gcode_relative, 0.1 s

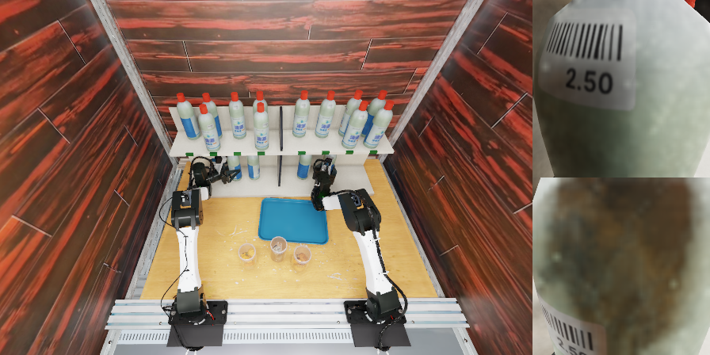R 622 -241 94, 92 -40 -2, -40 -92 2, 58. L 612 223 98, 50 -86 0, -86 -50 1, 58. Camera -107 63 902, 63 1 -78, 0 -100 -1

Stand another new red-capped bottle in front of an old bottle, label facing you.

T1 G91 G1 X-2.2 Y1.2 Z7.3 A0.0 B0.2 C0.2 S46.2
T2 G91 G1 X-0.7 Y-1.2 Z15.6 A0.0 B0.0 C0.0 S45.6
